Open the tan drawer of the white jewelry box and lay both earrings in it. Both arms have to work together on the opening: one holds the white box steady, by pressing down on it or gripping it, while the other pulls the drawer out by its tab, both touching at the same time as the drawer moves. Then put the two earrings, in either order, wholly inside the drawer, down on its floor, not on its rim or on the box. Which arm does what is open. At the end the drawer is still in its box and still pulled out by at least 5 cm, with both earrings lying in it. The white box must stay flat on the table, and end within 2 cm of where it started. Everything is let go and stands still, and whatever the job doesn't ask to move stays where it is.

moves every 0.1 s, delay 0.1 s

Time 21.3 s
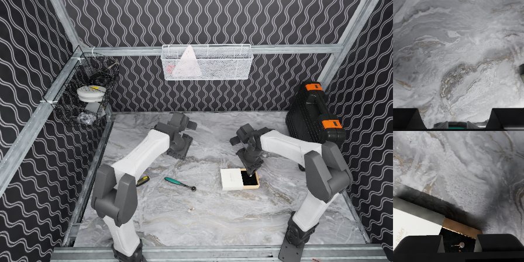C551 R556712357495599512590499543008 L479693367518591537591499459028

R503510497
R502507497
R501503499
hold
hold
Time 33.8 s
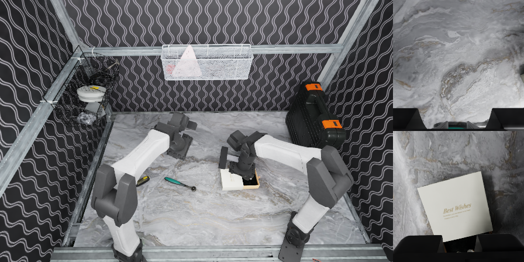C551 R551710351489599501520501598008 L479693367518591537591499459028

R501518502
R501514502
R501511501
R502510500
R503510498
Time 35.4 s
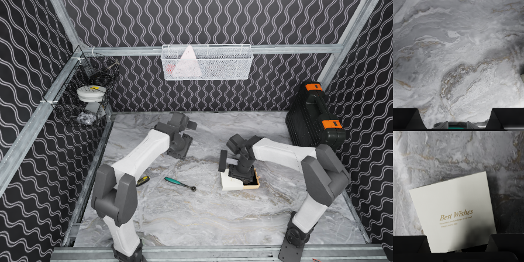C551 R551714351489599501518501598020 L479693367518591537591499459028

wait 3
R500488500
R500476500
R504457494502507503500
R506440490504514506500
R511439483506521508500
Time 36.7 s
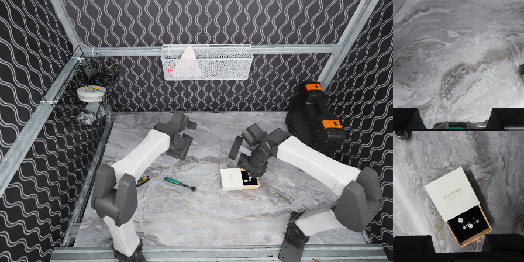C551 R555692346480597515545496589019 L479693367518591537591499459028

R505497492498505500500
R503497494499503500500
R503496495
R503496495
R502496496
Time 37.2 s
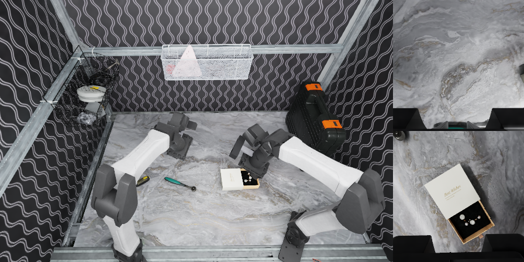C551 R556692344481597514548497588019 L479693367518591537591499459028

R502498497
R501499498
hold
hold
hold
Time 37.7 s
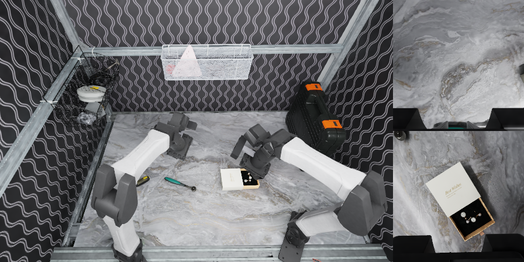C551 R556691343481597514549497587019 L479693367518591537591499459028

hold
hold
hold
hold
hold
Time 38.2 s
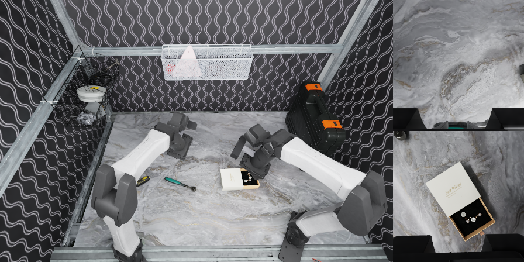C551 R556691343481597514549497587019 L479693367518591537591499459028

hold
hold
hold
hold
hold
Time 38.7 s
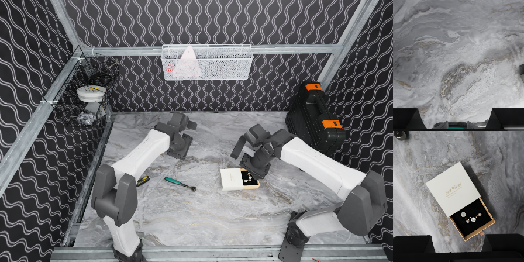C551 R556691343481597514549497587019 L479693367518591537591499459028

hold
hold
hold
hold
hold
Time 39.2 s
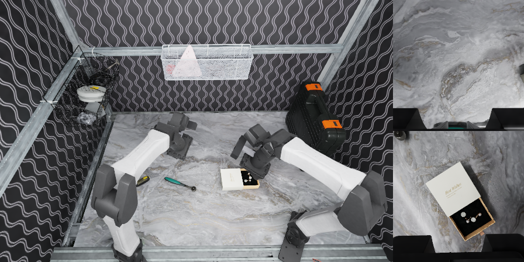C551 R556691343481597514549497587019 L479693367518591537591499459028

done
